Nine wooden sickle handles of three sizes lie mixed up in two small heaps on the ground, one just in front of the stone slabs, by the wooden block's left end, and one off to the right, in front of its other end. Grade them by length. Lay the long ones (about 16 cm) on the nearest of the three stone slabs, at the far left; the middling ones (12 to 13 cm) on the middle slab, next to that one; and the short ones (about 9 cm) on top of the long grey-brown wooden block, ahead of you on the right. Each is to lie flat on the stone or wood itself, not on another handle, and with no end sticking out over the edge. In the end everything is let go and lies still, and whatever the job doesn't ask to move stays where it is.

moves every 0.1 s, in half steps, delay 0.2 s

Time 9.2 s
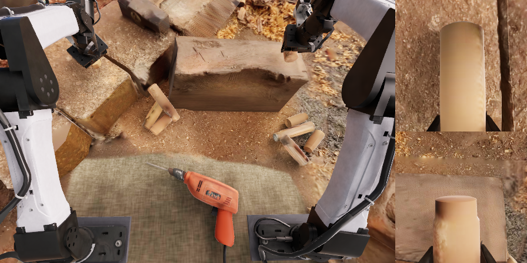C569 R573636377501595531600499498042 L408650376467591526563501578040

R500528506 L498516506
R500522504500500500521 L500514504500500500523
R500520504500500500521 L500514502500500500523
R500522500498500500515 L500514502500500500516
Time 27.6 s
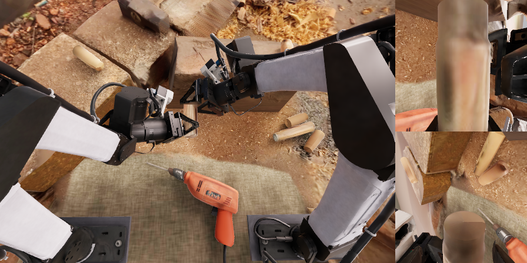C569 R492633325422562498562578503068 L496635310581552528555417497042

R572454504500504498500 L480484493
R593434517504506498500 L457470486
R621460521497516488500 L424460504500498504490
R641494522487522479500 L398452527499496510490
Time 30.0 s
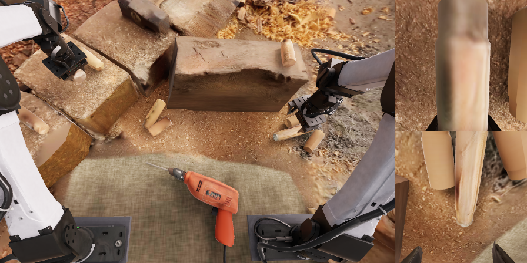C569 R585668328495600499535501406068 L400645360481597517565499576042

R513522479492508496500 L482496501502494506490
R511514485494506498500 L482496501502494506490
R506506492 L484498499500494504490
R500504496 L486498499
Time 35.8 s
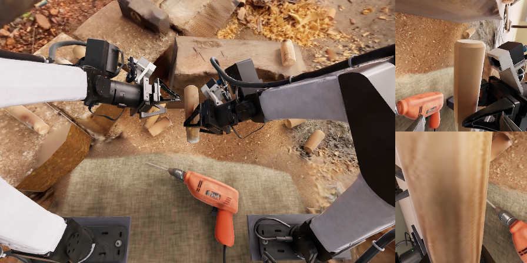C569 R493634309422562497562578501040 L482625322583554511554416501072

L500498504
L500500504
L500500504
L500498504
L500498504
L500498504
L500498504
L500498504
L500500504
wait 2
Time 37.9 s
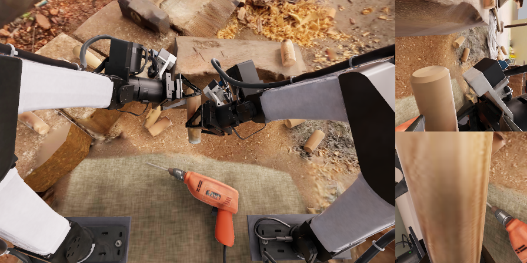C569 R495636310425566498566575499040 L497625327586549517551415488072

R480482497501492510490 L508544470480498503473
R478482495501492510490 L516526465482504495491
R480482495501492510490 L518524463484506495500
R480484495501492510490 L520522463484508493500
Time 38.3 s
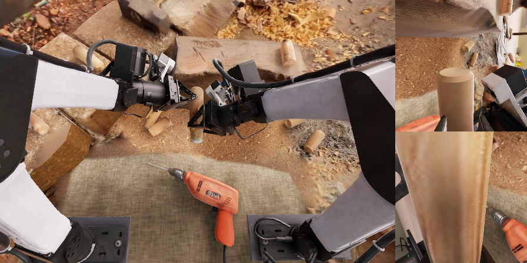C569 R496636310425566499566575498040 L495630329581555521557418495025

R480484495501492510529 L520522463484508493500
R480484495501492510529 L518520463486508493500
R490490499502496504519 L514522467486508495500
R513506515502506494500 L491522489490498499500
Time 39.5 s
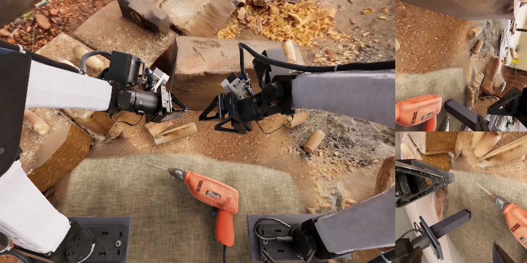C569 R510625309423564496564577494068 L484632319580559509558420514025

R678572508495524440500 L341462506508492528500
R682580504489526435500 L335468515510492537500
R686584496484532431500 L327476515508490546500
R691588490482538429500 L321484508503488552500
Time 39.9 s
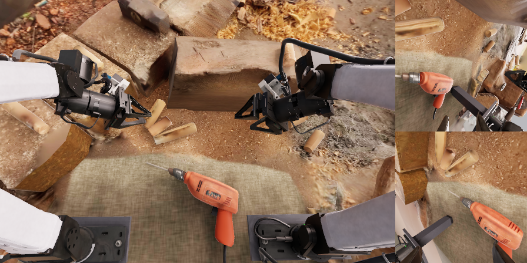C569 R536631312438578506577562483068 L459629314573568507563429532025

R691594484480542429500 L316488502499484558500
R691598478478546431500 L312490496493480560500
R688602464475548435500 L308492492491478562500
R685606456475552439500 L304494488487474561500
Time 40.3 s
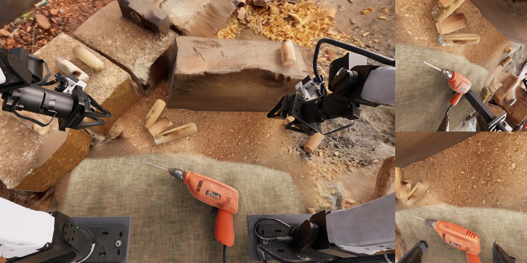C569 R564639317467593518587537467068 L432629312556582510570446547025

R679610448477550447500 L303498483485472561500
R671616441476550453500 L303504477483470559500
R649622440476544461500 L305512474481470555500
R627626443478538467500 L305516472481468553500
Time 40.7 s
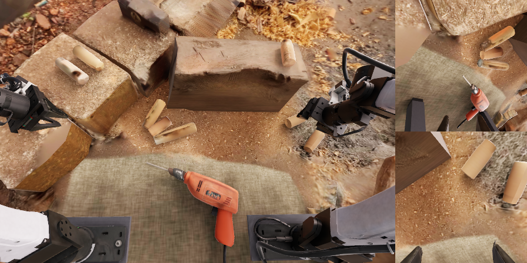C569 R592651320498596526584516448068 L402629310531594513571468562025

R583610452479526479500 L303518475485468549500
R552590461481518487500 L305520476487470547500
R528558467482512491500 L321532478488474541500
R520540467484510493500 L337544481488478535500
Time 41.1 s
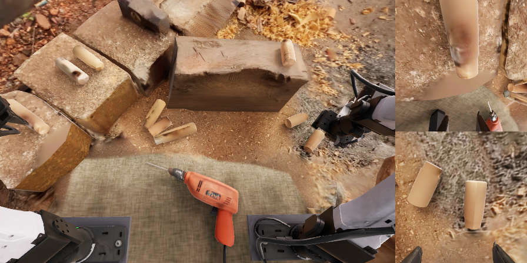C569 R606666318511597523578506438068 L374634307509599511563486576025

R518530465484510493500 L388548488491486526500
R516528465484510493500 L430544494493494518500
R516530465484510493500 L464520498493498514500
R514530463484510495500 L474502503495500512500
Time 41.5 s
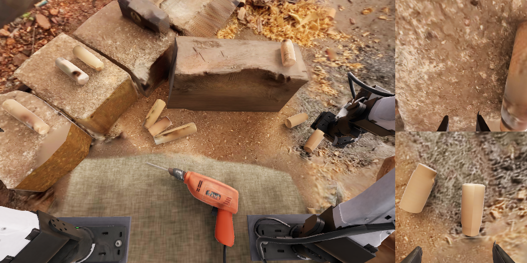C569 R607668319512597523578505438068 L356644305497600508556495583025

R512524467486508495500 L476492501495500510500
R511512479492508496500 L478492501495500510500
R505506488496504498500 L478490501495500510500
R500504492 L478490501495500510500
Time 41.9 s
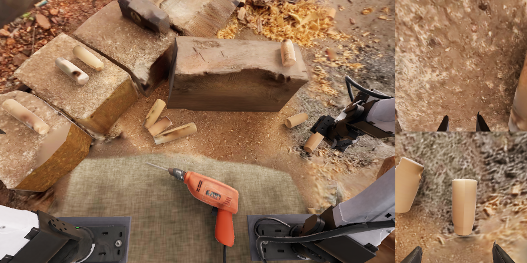C569 R609671315514597517576500436068 L355645305496600508556496583025

R498504494 L482492501498500508500
R498502496 L488494501
R496502498 L494498500
R496502498 L496498502
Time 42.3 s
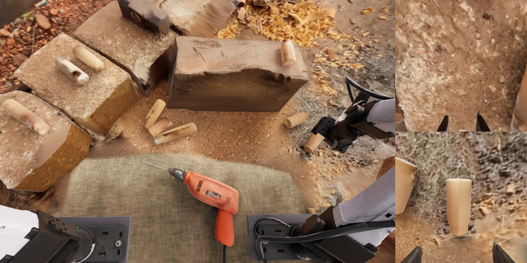C569 R609671314515598516576499435068 L353644305493600506556499583025

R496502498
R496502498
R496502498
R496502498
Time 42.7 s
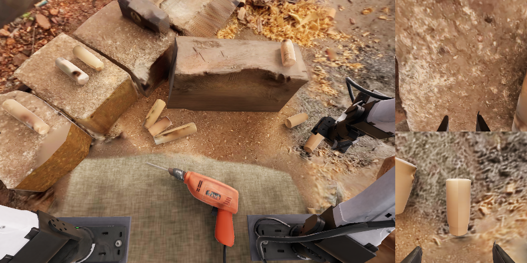C569 R609671314515598516576499435068 L352644305492599506556500583025

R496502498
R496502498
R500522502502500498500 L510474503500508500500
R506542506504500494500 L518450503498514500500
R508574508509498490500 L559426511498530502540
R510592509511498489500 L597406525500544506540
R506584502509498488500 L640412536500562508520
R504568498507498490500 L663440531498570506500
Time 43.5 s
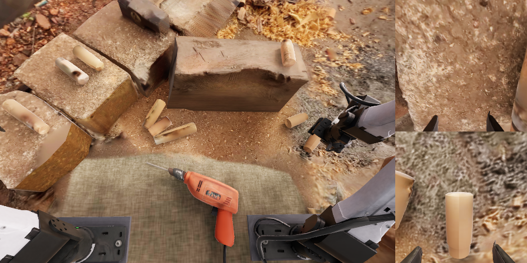C569 R612681319521594525575501434068 L359638306494600504564501576064

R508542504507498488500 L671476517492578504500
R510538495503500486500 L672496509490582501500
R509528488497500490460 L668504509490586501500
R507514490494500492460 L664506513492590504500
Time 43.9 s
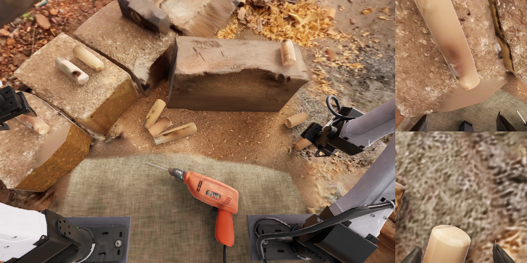C569 R612690320525591533576503435069 L387632312495600503590503544065

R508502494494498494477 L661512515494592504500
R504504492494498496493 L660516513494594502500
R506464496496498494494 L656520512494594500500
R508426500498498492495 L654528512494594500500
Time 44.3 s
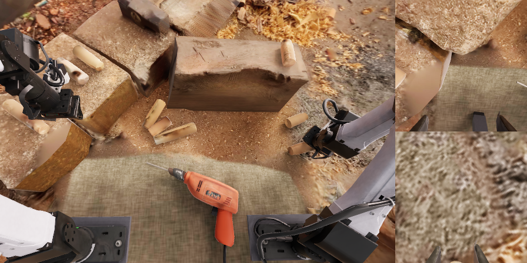C569 R613692320526590534576503435030 L415636316496600501600504494065

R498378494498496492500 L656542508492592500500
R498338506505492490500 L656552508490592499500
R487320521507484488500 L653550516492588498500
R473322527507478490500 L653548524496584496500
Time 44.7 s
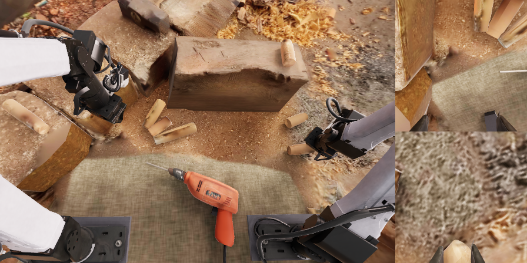C569 R610680315524593529576501435025 L442642319496600499584503446065

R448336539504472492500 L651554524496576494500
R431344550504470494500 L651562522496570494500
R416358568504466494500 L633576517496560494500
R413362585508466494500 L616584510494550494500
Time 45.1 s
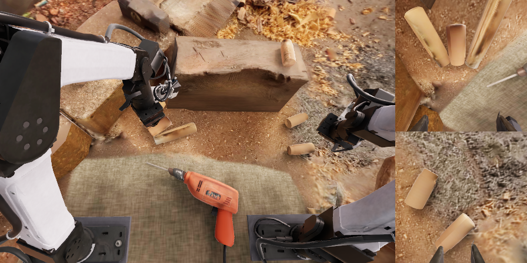C569 R602655316521593529582500443025 L466651324495600499553501416065

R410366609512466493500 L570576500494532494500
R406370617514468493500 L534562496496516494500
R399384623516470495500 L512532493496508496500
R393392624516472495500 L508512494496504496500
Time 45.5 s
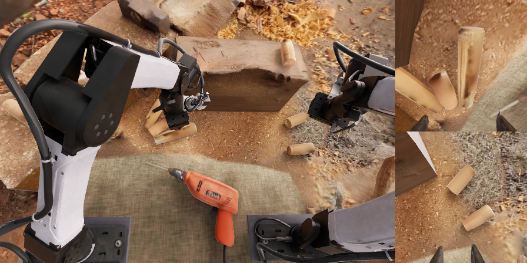C569 R585639328513595530592500461025 L480665326496600498535500406065

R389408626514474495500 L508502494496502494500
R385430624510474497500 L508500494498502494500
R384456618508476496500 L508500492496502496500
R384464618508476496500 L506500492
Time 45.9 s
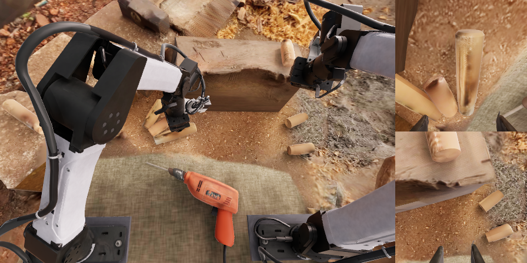C569 R566626347508593537597501478025 L480667326496600498534500406065

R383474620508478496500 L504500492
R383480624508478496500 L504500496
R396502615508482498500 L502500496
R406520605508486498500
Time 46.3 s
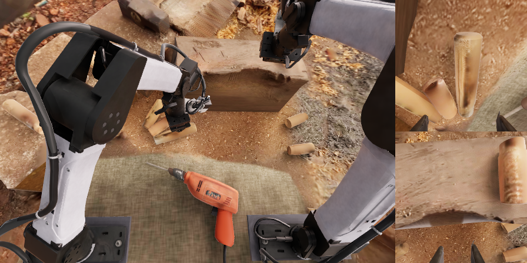C569 R547625366503592538600501492025 L481667326497600498533499406065

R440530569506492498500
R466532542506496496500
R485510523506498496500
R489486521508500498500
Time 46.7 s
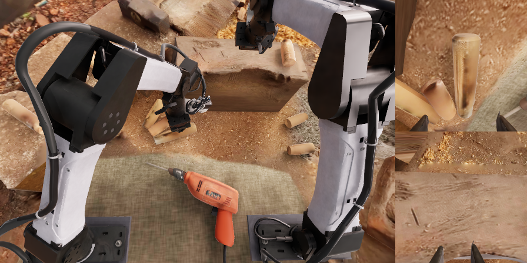C569 R537634377500592538600501498025 L481667326498600497533498406065

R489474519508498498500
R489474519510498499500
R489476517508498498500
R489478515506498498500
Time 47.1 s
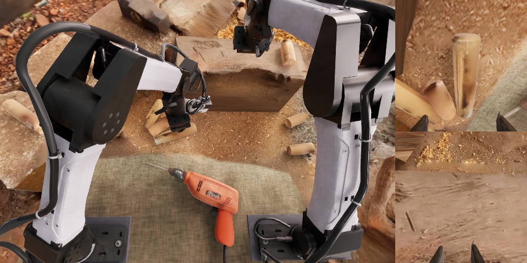C569 R537635378500592539600501498025 L481667326498600497533498406065

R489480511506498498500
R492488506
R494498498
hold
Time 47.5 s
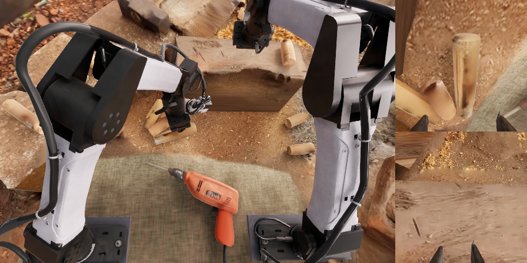C569 R535632380500591542600501498025 L481667326498600497533498406065

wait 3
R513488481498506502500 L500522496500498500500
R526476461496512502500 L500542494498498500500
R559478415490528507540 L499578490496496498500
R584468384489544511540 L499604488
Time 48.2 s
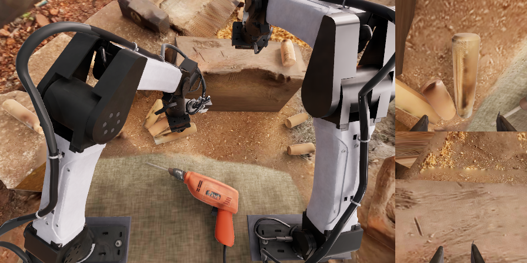C569 R536634378501592540600500498025 L481669326498600497533498406065

R605470373491560514521 L499594488498496498500
R615482374493572516500 L501572490500496498500
R613506368491582514500 L504546500504496496500
R609524364487588513500 L504534502504496496500
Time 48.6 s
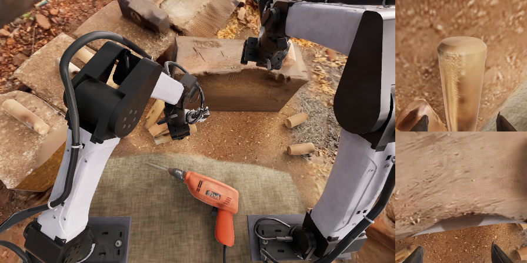C569 R549632357506595530597502475066 L480684324498600496533497406065

R607534366489592509500 L502524498500496496460
R609540370492594506500 L500516496498496498460
R609550374492594502500 L502508498500496498480
R609560378494592498500 L504506498500496498485
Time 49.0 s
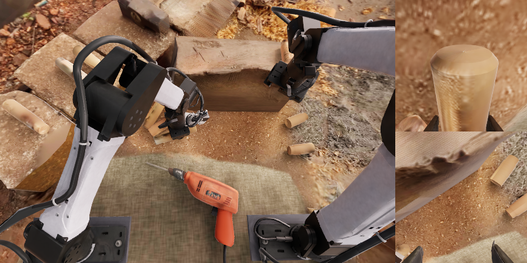C569 R566640335512598517577501436066 L480688324499600497533498406040

R606578386496586494500 L504506498500496498485
R602590389494580492500 L504506500500496498485
R589608413492568492500 L508464508504496496490
R572630422488558493500 L513422517506496494490
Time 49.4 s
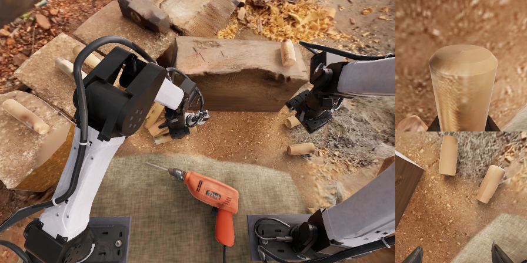C569 R583651319520598509542500409066 L480688324499600497533498406040

R545612440488538497500 L495388512506490494490
R529584453490522499500 L483354513508484494490
R516544471496512498500 L443350509510468495490
R509520478496508498500 L400366499510454497490
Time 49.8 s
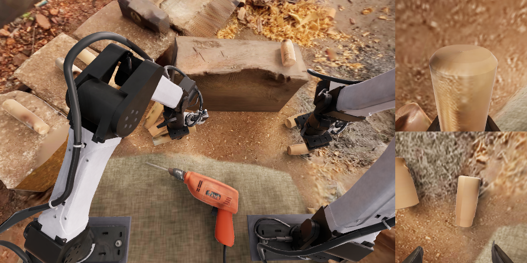C569 R592669312523597501522496402066 L479679322499600496536497407040

R507508480496506500500 L365388481504440500490
R505508478496506500500 L353402472502432502490
R505508480496506500500 L353408472502424502490
R505508478496506500500 L353410474506420502490
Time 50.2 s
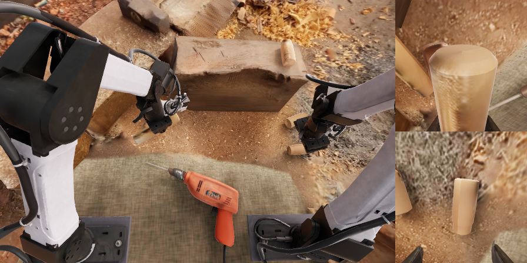C569 R593671312523597501521496402066 L460662319501600497562497421040

R505506480496506500500 L351412476506414502490
R501506482 L349414474506412504490
R499504488 L349418474506410504490
R498504494 L347422474508408506490
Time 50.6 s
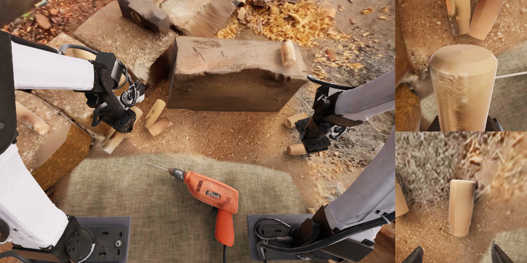C569 R594671310524597499519495402066 L435651315501600496591497458040

L345428472508408506490
L343430472506408506490
L339430477508410508490
L334426489509412511490
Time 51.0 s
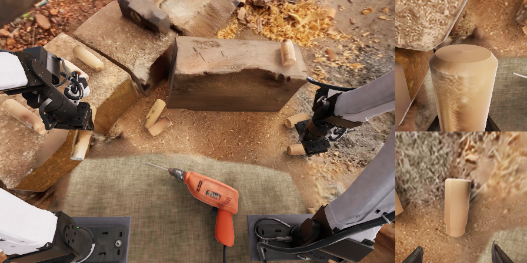C569 R593672309524597498518494402066 L410642308503600495600497508040

L332432489509418513490
L331444485507422510490
L331470479504428508490
L335490475500432504490
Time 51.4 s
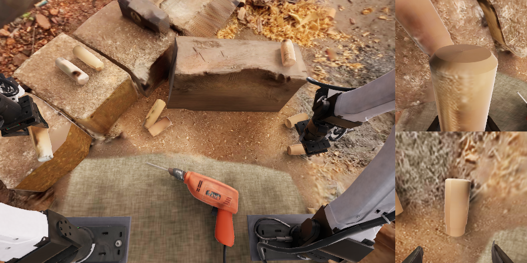C569 R593672309524597498518494402066 L383633307501600501585499553040

L359522484500444504490
L380546494500454504490
L428552498498472504490
L460544506500484504490
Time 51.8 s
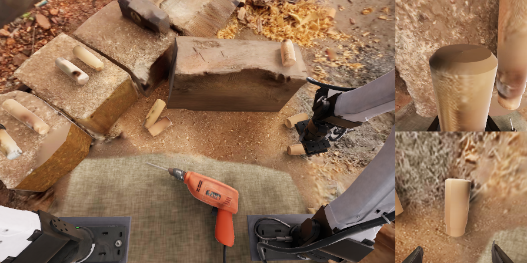C569 R593672309524597498518494402066 L358638303501600501562499579040

L480514505500492506490
L482494505502496506490
L484486505502498506490
L484484505502500506490
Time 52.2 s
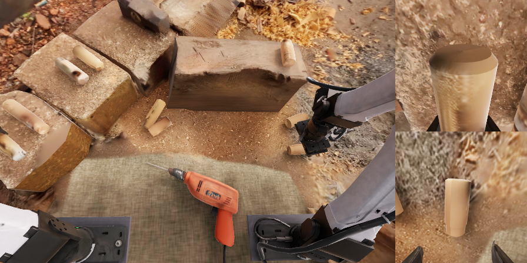C569 R593672309524597498518494402066 L355645304502600500557499582040

L484486505502500506490
L486486503500500506490
L488488501
L492492500
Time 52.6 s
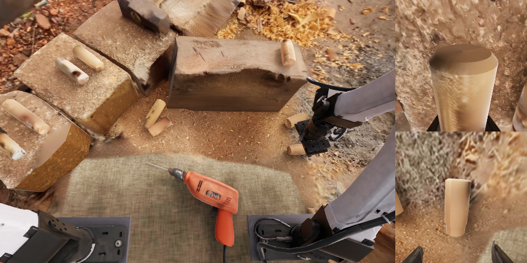C569 R593672309524597498518494402066 L354645304501600501557499582040

L496494498
L498496496
L498496496
L496496498
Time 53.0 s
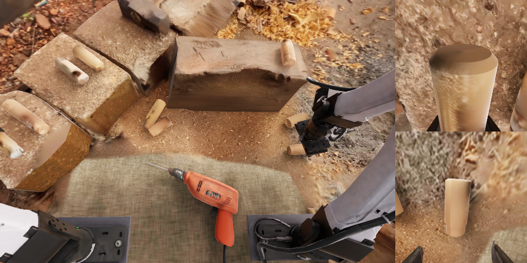C569 R593672309524597498518494402066 L354644305500600501557499582040

L498496498
L498496500
hold
hold
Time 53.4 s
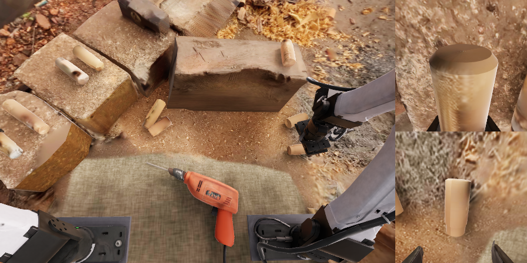C569 R593672309524597498518494402066 L353644305500600501557500582040

hold
R506520500502504496500 L496512504
R510540503504508494500 L492526506
R516570495507512488500 L492536506
R522588493509512484500 L492546506
R521580487505508484500 L496546502
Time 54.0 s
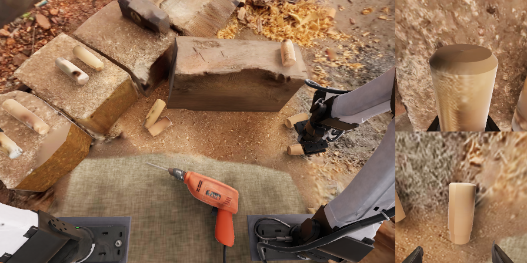C569 R595678312527596503516498401066 L352645306498600501557500582040

R517564479501506486500 L496542504
R517540487501504486500 L496530504
R516530493503502488500 L498522502
R512518493500500492460 L500516500500500498523
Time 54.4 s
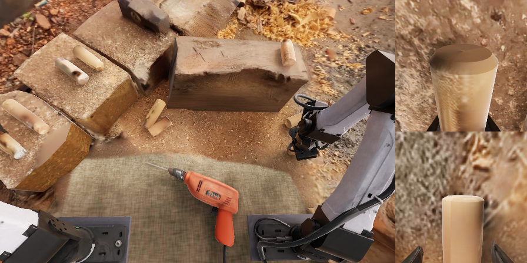C569 R597690311534594507513502401066 L351650306499600501557500582040

R508508494498500496460 L500514500500500500523
R506500496498500496479 L500514500500500498515
R506498500500500498485 L502516498
R506498498498500498485 L508472494502500500500
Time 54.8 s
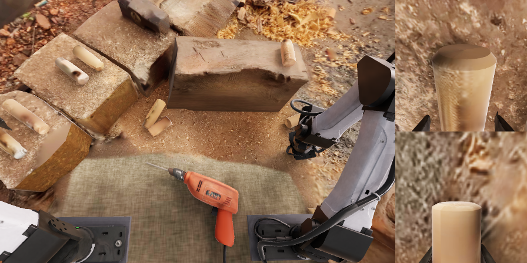C569 R598692310537593507513502401041 L351650307498600501557500582062

R504498498498500498485 L512426493504500504500
R503458510502500496490 L533392490504504504500
R501420520506500496490 L550368493506508504500
R491368524506492496490 L596394509508524504500
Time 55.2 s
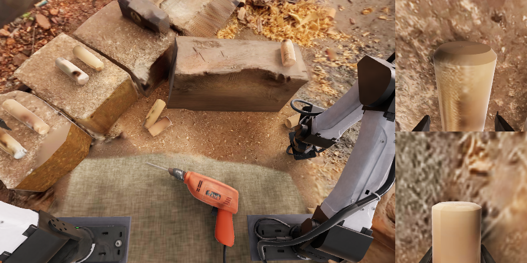C569 R599692310537592507513502401041 L353645305499600500557500582062

R486330533510484497490 L641436526506540500500
R472320545508468500490 L680476538504556494500
R455328548504456504490 L684494544504564494500
R435344561502442508490 L678500542508570494500
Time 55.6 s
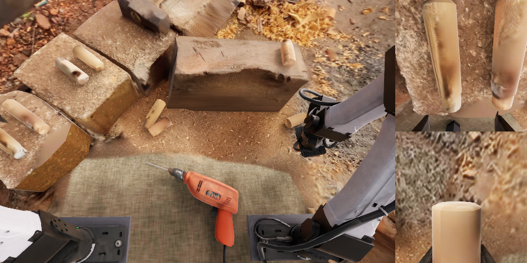C569 R597670310537593506517500401041 L370632307498600502568500573062

R420354574501434510490 L678504544510574495500
R408362603505428510490 L678510546512578495500
R403366625509424511490 L678516546514582495500
R395376637511420511490 L674524543514582495500
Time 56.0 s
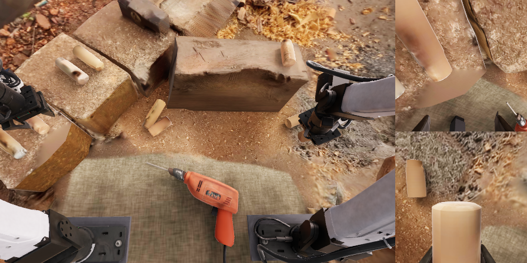C569 R587649315530595508545493411041 L398635316500600506591498542062

R387386636511418511490 L670528541512582497500
R378398640514418509490 L664542543512578497500
R374414639512418507490 L660560539508576498500
R371442635510420505490 L649592530502570500500
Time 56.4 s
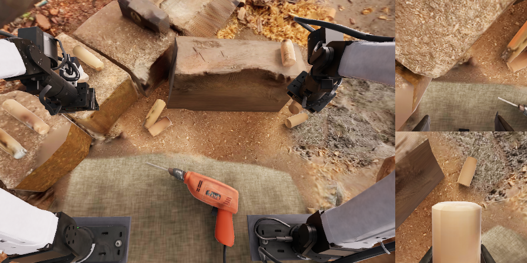C569 R572631336521595521576498435041 L424638328502599516600498500062

R371460631508422502490 L639604531500566502500
R371474631508426502490 L608610540502556502500
R369480635510430501490 L586608549506548502500
R379502626510440501490 L552586535504532500500
